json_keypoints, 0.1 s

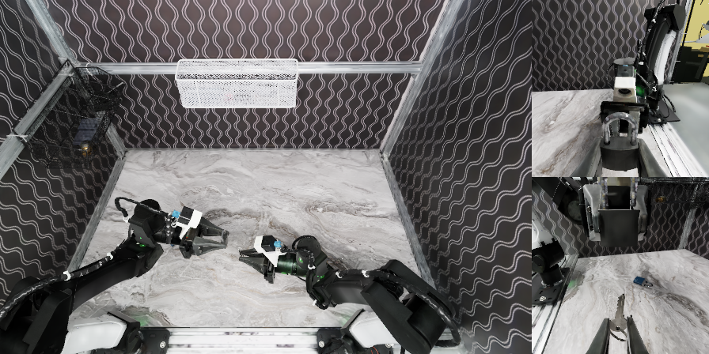R 188 -6 166, 19 98 -6, 98 -20 -2, 15. L 200 49 244, -13 -99 -1, -99 13 1, 32. Camera -121 -66 892, 63 0 -78, 0 -100 0
{"right": {"points": [164.3, -123.6, 173.4, 170.4, -2.7, 166.1, 205.0, -9.6, 165.3]}, "left": {"points": [215.3, 167.5, 245.2, 173.9, 51.9, 244.3, 225.5, 45.1, 243.5]}}

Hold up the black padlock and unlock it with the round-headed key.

{"right": {"points": [171.2, -180.3, 183.3, 183.1, -64.8, 151.3, 202.7, -68.7, 150.7]}, "left": {"points": [219.3, 170.2, 234.2, 221.1, 49.8, 233.1, 241.0, 51.8, 233.2]}}
